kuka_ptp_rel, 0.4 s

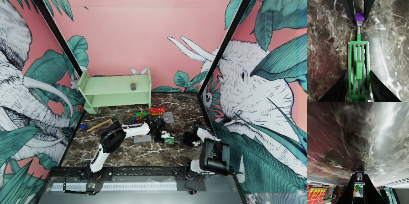R joints -15 83 38 -48 -24 83, 203 -288 22, 5 39 -92, -99 13 0, 20. L joints -57 127 90 -29 19 38, 227 -149 19, -8 -51 -86, -99 15 0, 47. Camera -106 -46 891, 63 -2 -77, -1 -100 2

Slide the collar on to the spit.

R: PTP_REL {A1 2.91, A2 -0.69, A3 -0.66, A4 1.43, A5 -0.27, A6 3.66}
R: GRIP(0.0)
L: PTP_REL {A1 -0.04, A2 -0.08, A3 -0.02, A4 -0.31, A5 -0.04, A6 0.05}
L: GRIP(43.9)
